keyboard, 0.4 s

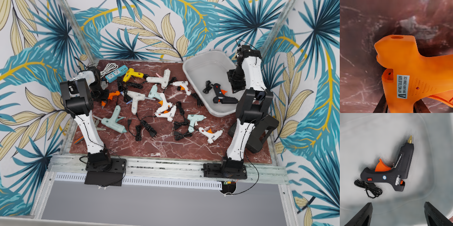R 344 791 600, 3 99 10, 13 9 -99, 71. L -410 936 592, 0 100 -2, 100 0 -5, 29. Camera 951, 0 88 48, 100 0 0

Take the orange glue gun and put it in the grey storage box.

R> a7 r24 s2 i2 q4 j2 L> d5 r36 s9 k2 l2 x29
